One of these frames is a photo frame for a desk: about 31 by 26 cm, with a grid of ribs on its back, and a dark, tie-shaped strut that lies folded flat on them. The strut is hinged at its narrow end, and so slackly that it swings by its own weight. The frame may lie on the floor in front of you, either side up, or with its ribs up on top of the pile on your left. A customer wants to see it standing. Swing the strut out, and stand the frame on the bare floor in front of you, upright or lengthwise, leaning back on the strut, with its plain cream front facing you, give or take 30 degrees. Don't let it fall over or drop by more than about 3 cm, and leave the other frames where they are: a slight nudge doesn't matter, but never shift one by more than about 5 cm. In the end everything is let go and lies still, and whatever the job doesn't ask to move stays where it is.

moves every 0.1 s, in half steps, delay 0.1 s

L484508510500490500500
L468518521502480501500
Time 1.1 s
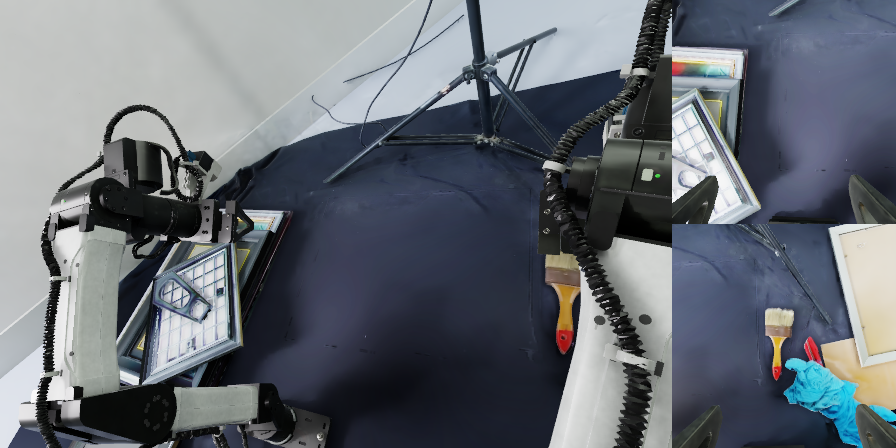C548 R539610306514589544595500470094 L404609346512588546597501474094

L448530532502468501500
L431534543507458502500
L440520540509464502500
L436520541511462503500
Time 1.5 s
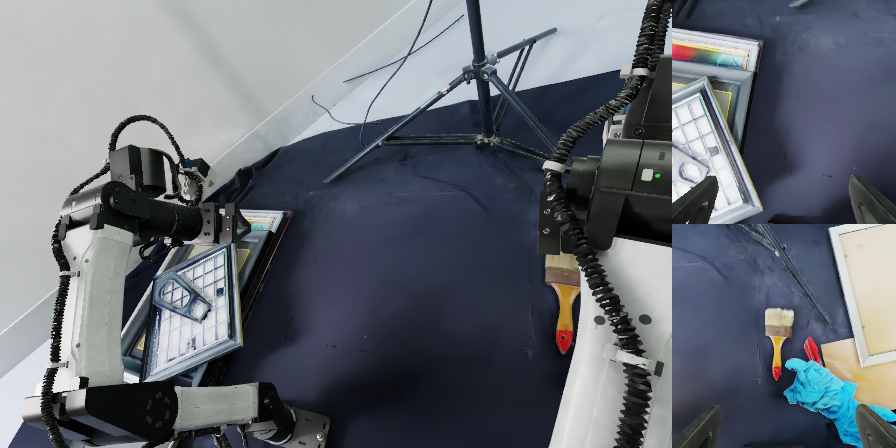C548 R539610306514589544595500470094 L396615350503589546599502489094

L431522543513458503500
L437522537511462501500
L430524535511460503500
L425524536513456503500
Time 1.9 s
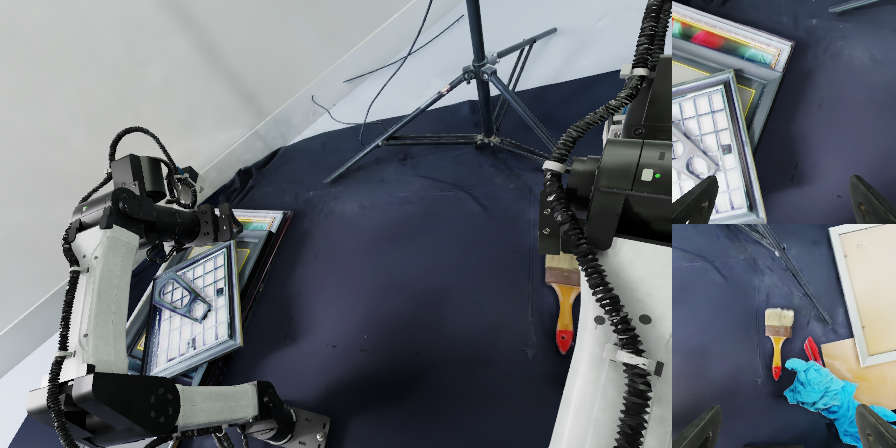C548 R539610306514589544595500470094 L388619354494587548600504506094

L433522530511462503500
L428524527513460503500
L424524524514458505500
L431520520514462505500
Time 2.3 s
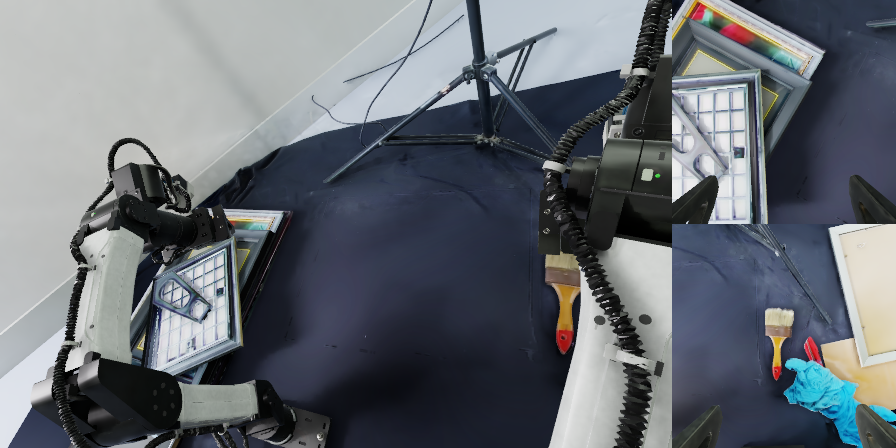C548 R539610306514589544595500470094 L377626356482586548596505527094

L426520517514458505500
L420524517516456506500
L429522512514462505500
L423524507514460505500
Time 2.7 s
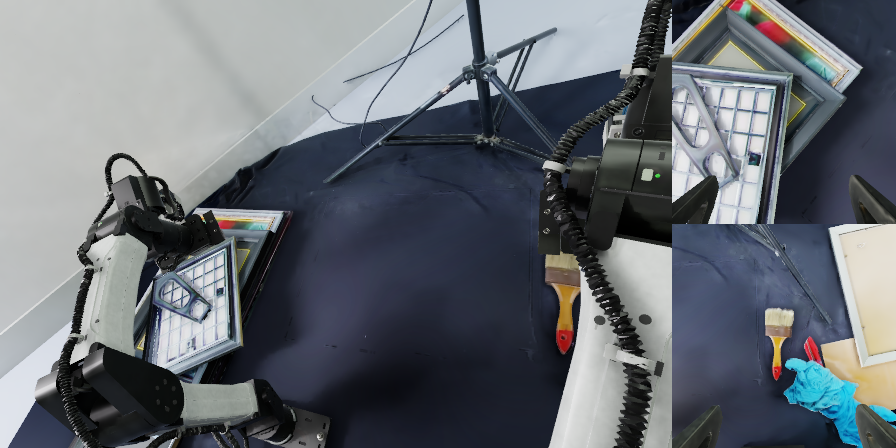C548 R539610306514589544595500470094 L368630357473584546590506542094

L419522505516456506500
L429518504514462507500
L425522497514460507500
L420524496515456509500
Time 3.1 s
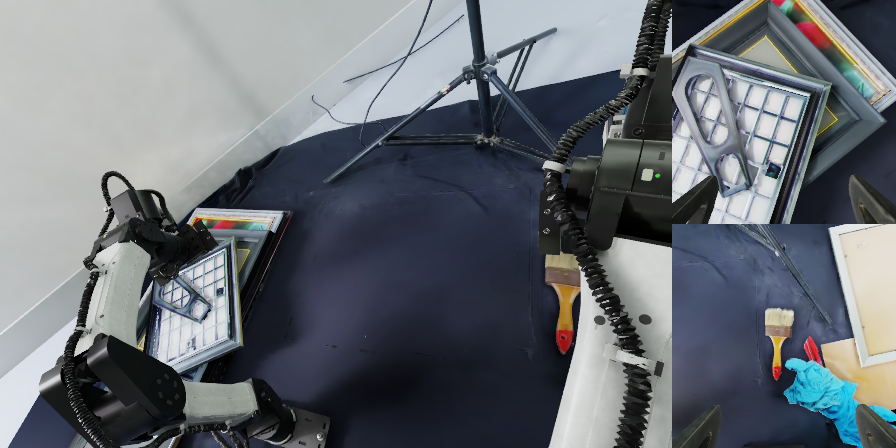C548 R539610306514589544595500470094 L359635356464582544582505557094

L430520493514462507500
L427522488515458509500
L424522485517456508500
L432518485515462509500
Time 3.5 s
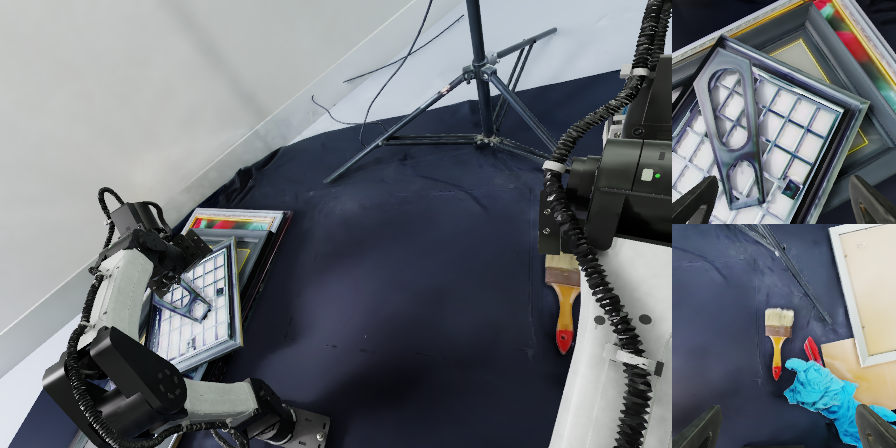C548 R539610306514589544595500470094 L349640353454580539570505572094

L429522479515460509500
L430524479515460511500
L432526478515462511500
L447530485513470509500
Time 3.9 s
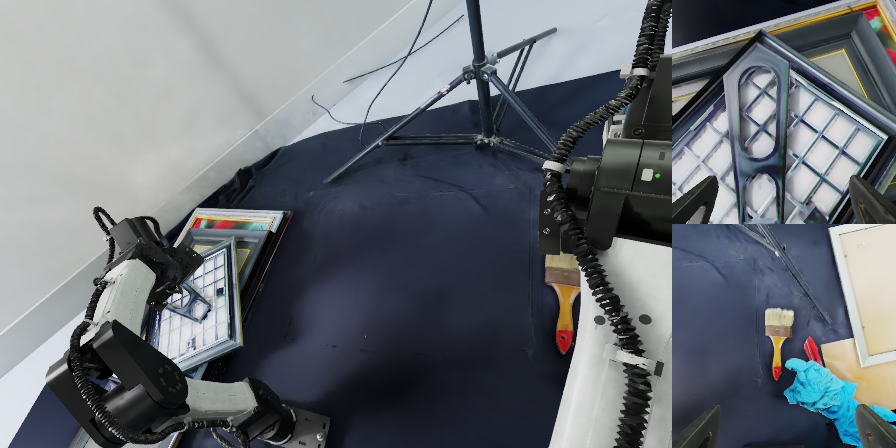C548 R539610306514589544595500470094 L340646349446578533556504583094

L459528494513478509500
L468526498510482508500
L473522499510486506500
L473516499508486506500
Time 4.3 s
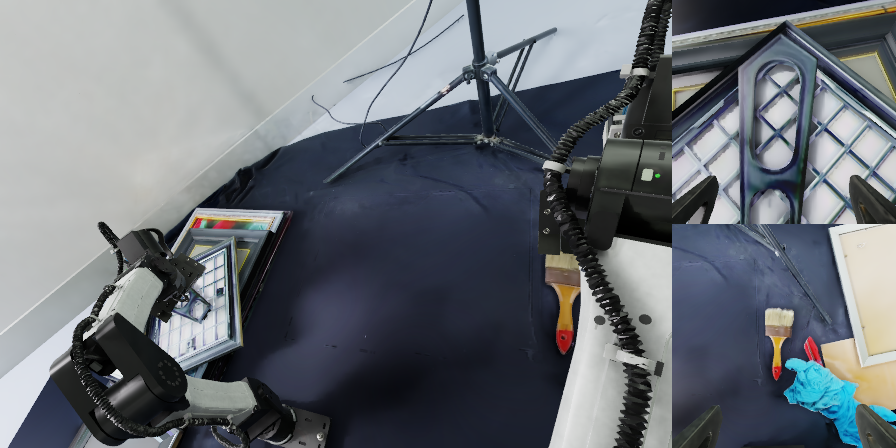C548 R539610306514589544595500470094 L337652347443576531550503587094

L475512498508488506500
L477512500508488506500
L479514497506490507500
L479514497505490505500
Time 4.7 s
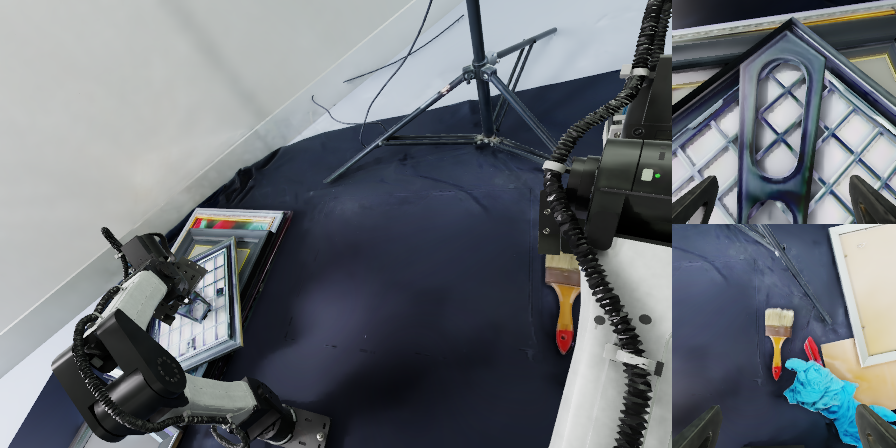C548 R539610306514589544595500470094 L336654347442575530548502588094

L479512497505490505500
L481506497505490505500
L483500498505492505500
L485498498505492505500
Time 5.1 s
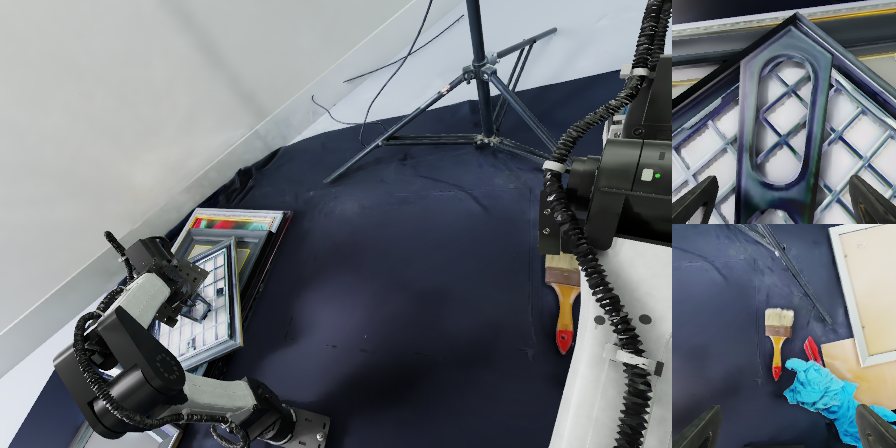C548 R539610306514589544595500470094 L335656347441575530547501588094

L485498498503492505500
L487498497503492503500
L487498497503492503500
L489500497503494503500
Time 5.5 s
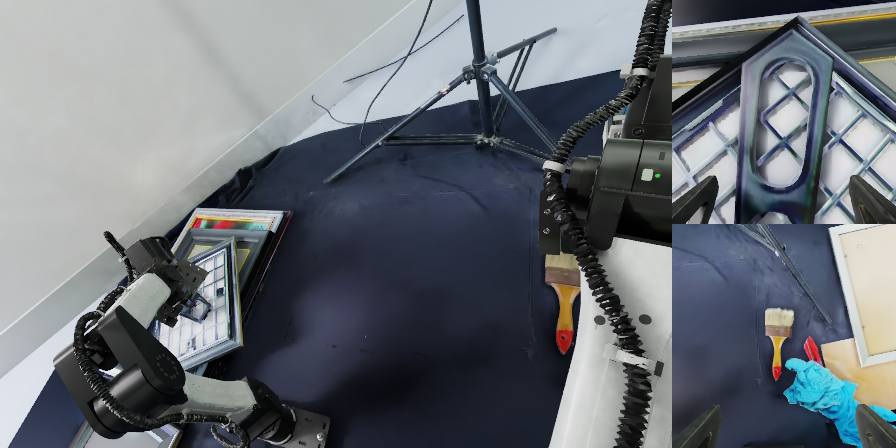C548 R539610306514589544595500470094 L334656347440574530545501589094

L491500498
L496500499
hold
hold
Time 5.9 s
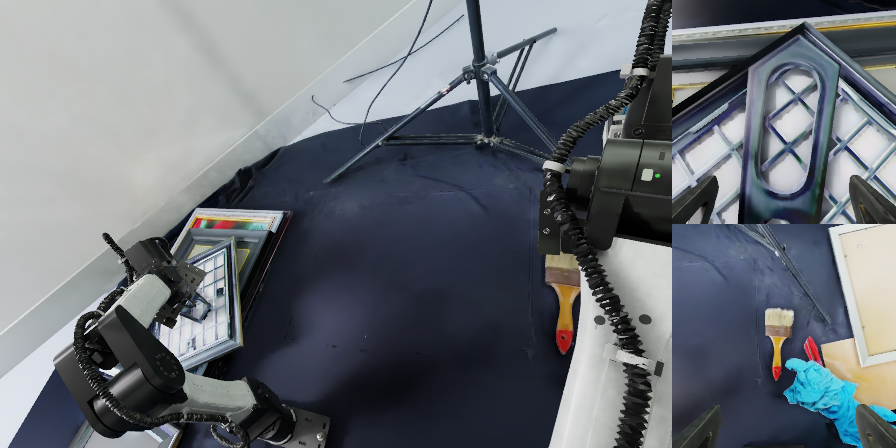C548 R539610306514589544595500470094 L333656347438573530544500590094

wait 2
L501502496
L502504491
L503506487499502498500
L503504487
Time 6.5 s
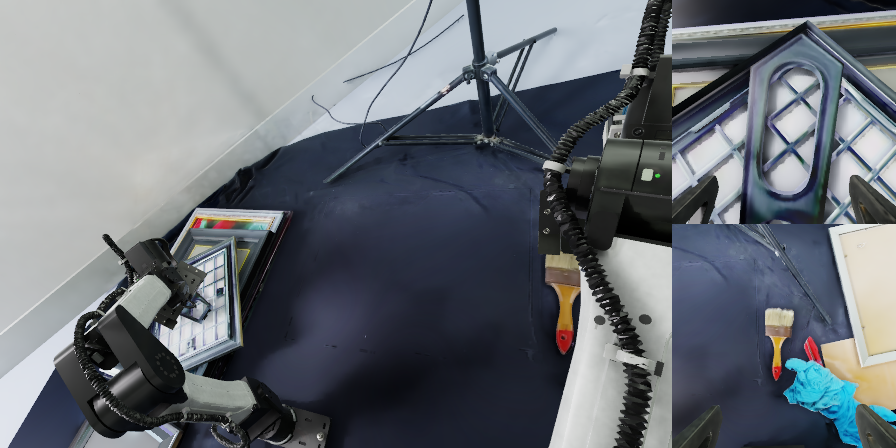C548 R539610306514589544595500470094 L333657345439574528543501590094

L502504493
L504504501502506501500
L506502507504508501500
L504502507504508501500
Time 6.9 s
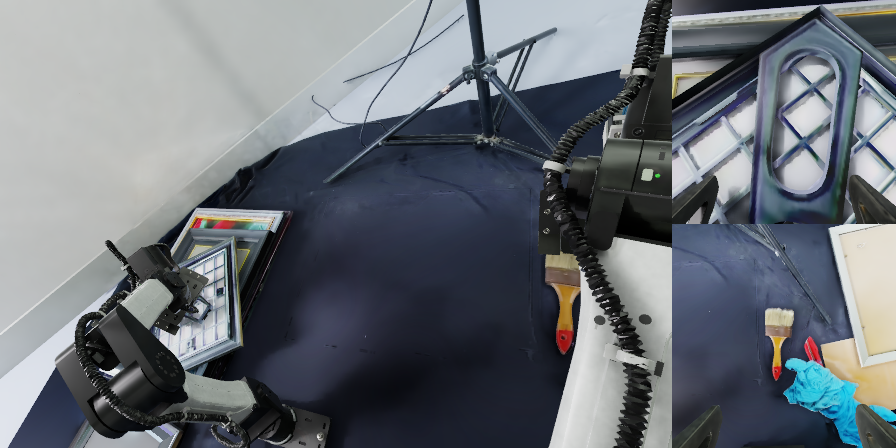C548 R539610306514589544595500470094 L333660343439574527542502591094

L504504509504508501500
L504506509502508501500
L504510509502508499500
L504514509502508499500
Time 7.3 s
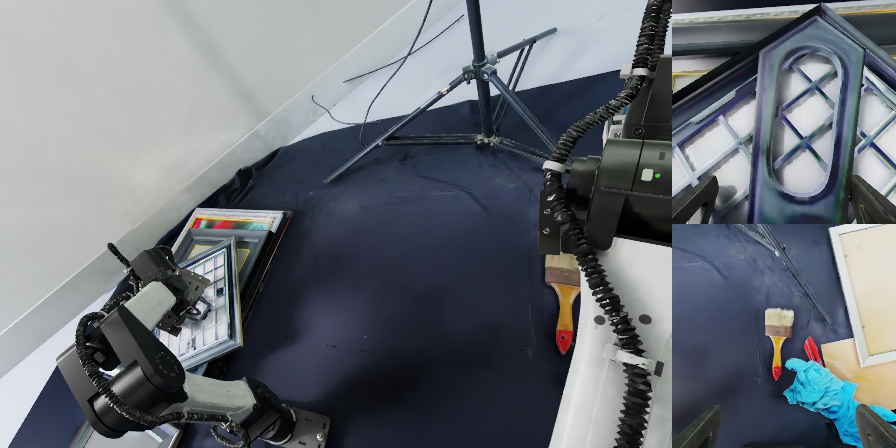C548 R539610306514589544595500470094 L333661343438573528542501591094

L506516509500508500500
L506518507499508498500
L508522506499506498500
L509526504497506497500
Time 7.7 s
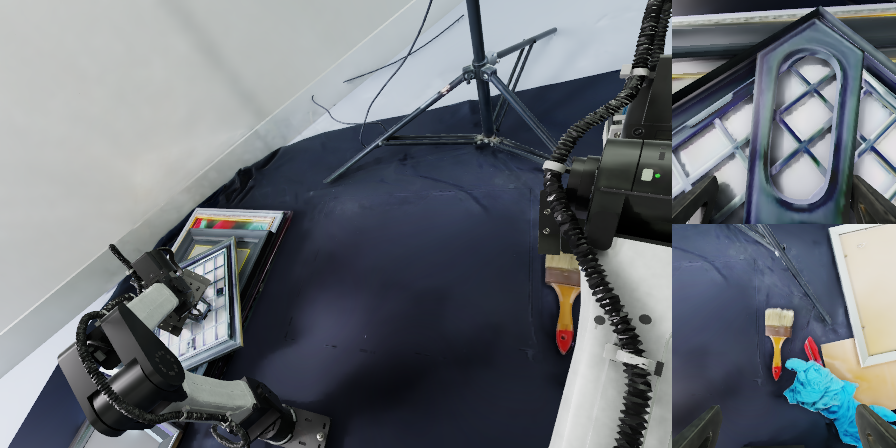C548 R539610306514589544595500470094 L332662344436571530542500591094

L513532501497506495500
L516538498494508491500
L518542497494508491500
L500500500500500500500
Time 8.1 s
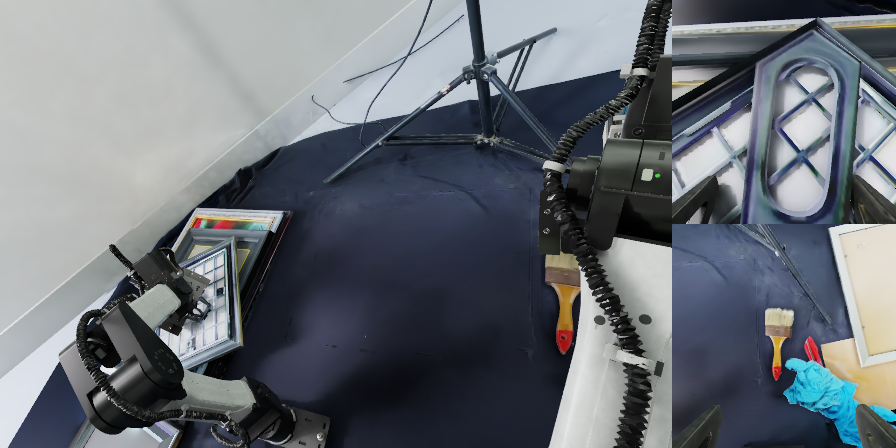C548 R539610306514589544595500470094 L330662345434568531542499591094

L500500500
hold
hold
L504502499499500498460
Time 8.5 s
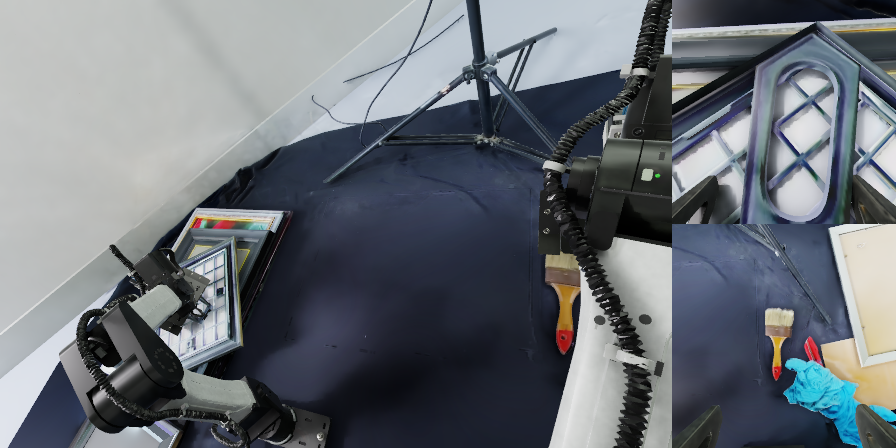C548 R539610306514589544595500470094 L330662345433568531542499591094

L504502499499502498460
L504502499498500499460
L504502499498502499460
L504502499498502499460
